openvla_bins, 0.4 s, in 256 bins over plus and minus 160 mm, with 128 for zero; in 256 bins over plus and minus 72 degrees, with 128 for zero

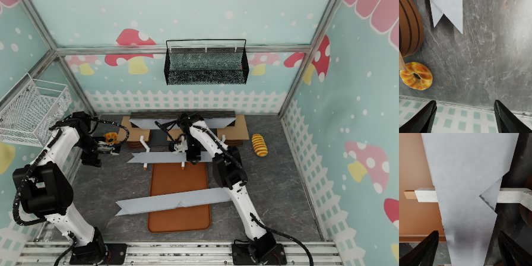R -27 112 995, 2 64 77, -3 -77 64, 78. L -444 104 897, -1 50 86, 1 86 -50, 78. Camera 894, 0 -63 -78

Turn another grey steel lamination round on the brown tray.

128 128 128 128 128 128 215 128 128 128 128 128 128 215
